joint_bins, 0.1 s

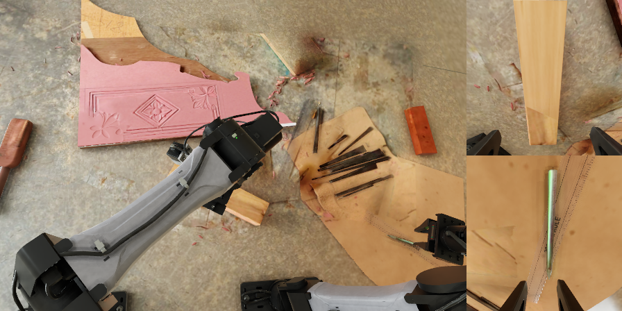R joints -73 117 91 -63 0 37, 117 -603 66, 1 -1 -100, -94 35 -1, 32. L joints -50 118 109 -79 0 -112, 261 -76 134, 1 0 -100, 88 -47 1, 92. Camera 152 -24 712, 28 -14 -95, -4 -99 14

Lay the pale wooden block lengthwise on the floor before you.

128 128 128 128 128 128 87 127 129 120 137 128 127 255
